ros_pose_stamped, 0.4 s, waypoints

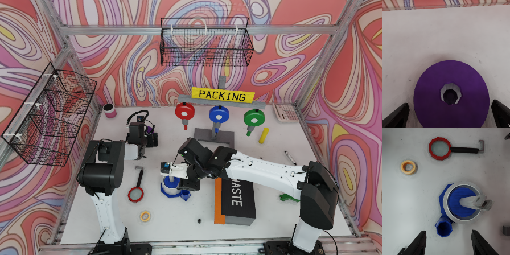R 219 100 148, 11 53 -84, 99 -8 8, 52. L 507 280 37, 77 1 -63, 0 -100 -1, 95. Camera -114 67 872, 63 -1 -78, -2 -100 0
right_pose: {position: {x: 0.2186, y: 0.1002, z: 0.1477}, orientation: {x: -0.697, y: -0.659, z: -0.233, w: 0.162}}
right_gripper: {position: 0.0520}
left_pose: {position: {x: 0.5067, y: 0.2798, z: 0.0368}, orientation: {x: -0.904, y: 0.001, z: -0.428, w: 0.005}}
left_gripper: {position: 0.0953}

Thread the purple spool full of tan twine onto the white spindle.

right_pose: {position: {x: 0.2055, y: -0.0393, z: 0.1604}, orientation: {x: -0.806, y: -0.515, z: -0.261, w: 0.127}}
right_gripper: {position: 0.0534}
left_pose: {position: {x: 0.5243, y: 0.2795, z: 0.0409}, orientation: {x: -0.897, y: 0.001, z: -0.442, w: 0.005}}
left_gripper: {position: 0.0961}
